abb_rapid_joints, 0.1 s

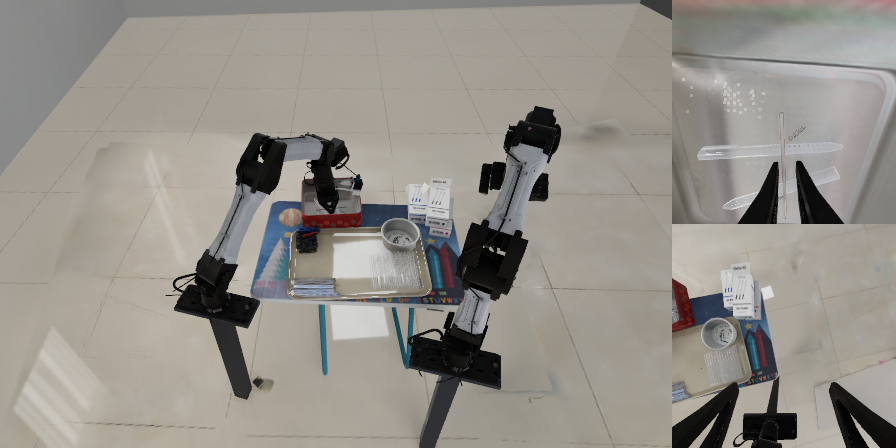R joints -13 76 97 -83 -5 -12, 275 -356 311, 49 -2 -87, 1 -100 2, 95. L joints -21 136 111 -59 7 46, 442 123 17, 5 -14 -99, -92 -39 1, 19. Camera -599 -182 953, 71 19 -68, 26 -96 0
T_ROB_R: MoveAbsJ [-12.7,75.7,97.3,-83.0,-5.1,-12.0], vmax, fine, tool0;
T_ROB_R: g_MoveTo 94.6;
T_ROB_L: MoveAbsJ [-20.8,135.6,110.5,-59.3,6.9,45.5], vmax, fine, tool0;
T_ROB_L: g_MoveTo 19.1;

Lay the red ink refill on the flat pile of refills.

T_ROB_L: MoveAbsJ [-20.7,136.5,112.4,-60.2,6.9,45.5], vmax, fine, tool0;
T_ROB_L: g_MoveTo 16.7;
